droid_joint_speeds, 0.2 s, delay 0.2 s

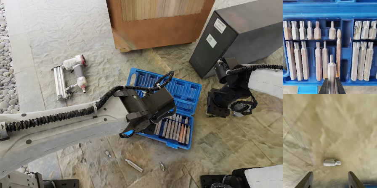R joints 2 95 56 -51 0 110, 271 -301 37, -1 1 -100, -95 32 1, 52. L joints -60 107 76 -48 -9 -41, 213 -12 65, 22 -8 -97, -31 -95 1, 11. Camera 56 0 566, 49 -2 -87, -2 -100 1

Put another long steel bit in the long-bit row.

[0.00, 0.00, 0.00, 0.01, 0.00, 0.01, 0.43, 0.00, 0.00, 0.00, 0.00, 0.00, 0.00, 1.00]
